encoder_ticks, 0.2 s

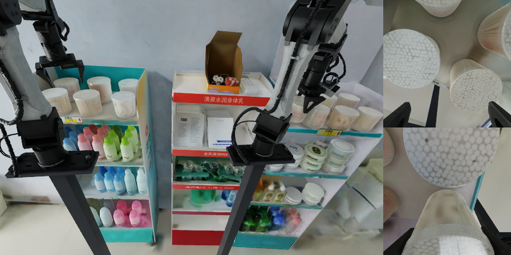R joints -53 89 65 -63 0 39, 168 -531 91, 4 -5 -100, -100 4 -4, 79. L joints 9 88 72 -66 0 -15, 289 356 127, 13 2 -99, 40 -91 4, 93. Camera -418 -1 408, 81 -14 -57, -13 -99 6
1448,3057,2786,1335,2043,2495,79,2149,3049,2862,1293,2050,1879,93

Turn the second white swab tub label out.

1449,3068,2782,1334,2045,2352,74,2101,2993,2799,1314,2057,1821,94
